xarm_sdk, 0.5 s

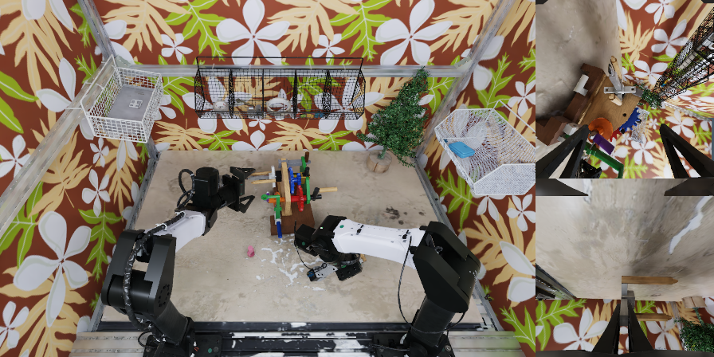R 211 -168 76, 17 -51 -84, 96 29 2, 9. L 428 132 187, 67 -67 -33, 41 -5 91, 89. Camera -125 85 874, 64 -1 -77, -1 -100 0
right.set_servo_cartesian([210.7, -168.4, 75.7, 178.9, 32.8, 106.4])
right.set_gripper_position(82)
left.set_servo_cartesian([428.3, 132.0, 186.9, 110.2, 13.9, 50.0])
left.set_gripper_position(837)

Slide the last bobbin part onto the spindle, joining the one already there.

right.set_servo_cartesian([220.4, -106.2, 113.4, 176.2, 6.6, 63.2])
right.set_gripper_position(0)
left.set_servo_cartesian([350.3, 145.9, 321.6, 97.1, -28.7, 24.7])
left.set_gripper_position(847)
